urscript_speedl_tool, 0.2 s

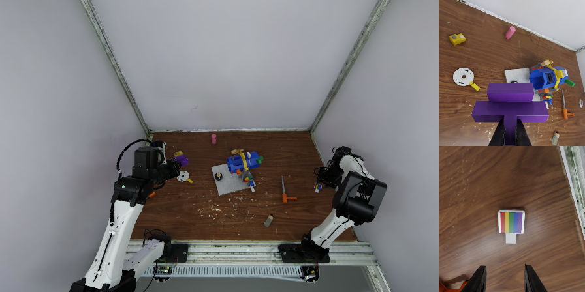R 517 837 429, 1 100 4, 86 1 -51, 40. L -180 592 394, 32 63 71, 89 -45 0, 12. Camera 910, -1 77 64, 100 2 0

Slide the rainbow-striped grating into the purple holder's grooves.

speedl(in_tool([0.001, -0.003, 0.000, 0.00, 0.00, 0.00]), a=5) # right
rq_move(148) # right
speedl(in_tool([0.013, -0.070, -0.062, 0.15, 0.14, 0.67]), a=5) # left
rq_move(255) # left
